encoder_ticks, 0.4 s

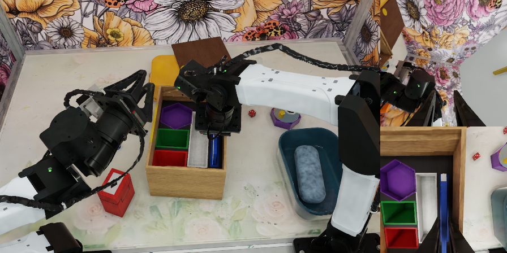R joints 49 102 83 -59 16 55, 281 -51 128, 34 -4 -94, -13 -99 -1, 15. L joints -53 42 29 22 -21 -105, 234 102 348, 85 -51 15, 4 34 94, 32. Camera -240 47 813, 61 -4 -79, -6 -100 0
2607,3207,2988,1381,2234,2677,15,1451,2522,2378,2301,1808,859,32

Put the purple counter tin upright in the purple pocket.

2597,3197,3108,1242,2223,2640,16,1451,2522,2378,2301,1808,859,33
